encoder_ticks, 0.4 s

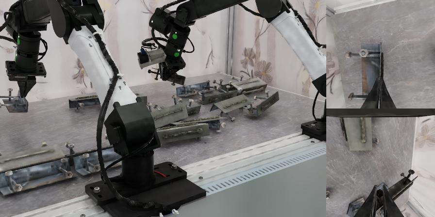R joints 31 130 110 -44 11 -54, 491 -69 93, 46 4 -89, 88 -17 45, 13. L joints 5 136 120 -55 -3 14, 538 385 90, 35 10 -93, -8 -99 -14, 3. Camera -628 649 401, 80 -51 -30, -54 -84 0
2401,3524,3300,1544,2170,1437,13,2109,3595,3416,1427,2014,2209,3

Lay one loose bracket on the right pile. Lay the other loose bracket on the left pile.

2402,3528,3304,1550,2183,1437,0,2109,3586,3410,1434,2009,2210,0
